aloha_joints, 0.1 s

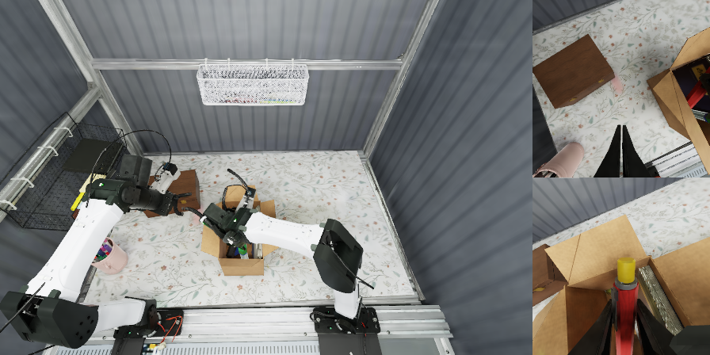R joints 63 107 85 -45 45 74, 302 18 155, 74 -8 -67, -27 -94 -19, 29. L joints -10 74 77 -64 7 13, 301 242 236, 46 -20 -87, -40 -92 0, 0. Camera -128 -49 877, 64 -1 -77, -2 -100 0
[-0.176, 1.288, 1.345, -1.113, 0.125, 0.227, 0.00, 1.095, 1.872, 1.489, -0.792, 0.780, 1.286, 0.31]

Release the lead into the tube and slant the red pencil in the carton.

[-0.176, 1.288, 1.345, -1.113, 0.125, 0.227, 0.00, 1.090, 1.873, 1.492, -0.831, 0.784, 1.289, 0.00]
